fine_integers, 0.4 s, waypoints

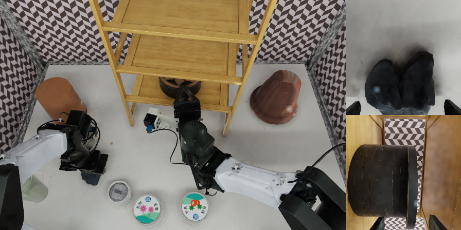R 409 -30 247, 99 11 -2, 2 3 100, 50. L 271 277 24, -2 0 -100, -10 -99 0, 94. Camera 2 -8 830, 51 1 -86, 1 -100 -1
40946,-2971,24726,11473,13169,12537,4973,27117,27736,2387,31356,-1582,-241,9410

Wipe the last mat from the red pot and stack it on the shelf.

38233,-3989,27823,11290,12630,12784,4984,26252,27799,9443,31355,-1568,533,9432
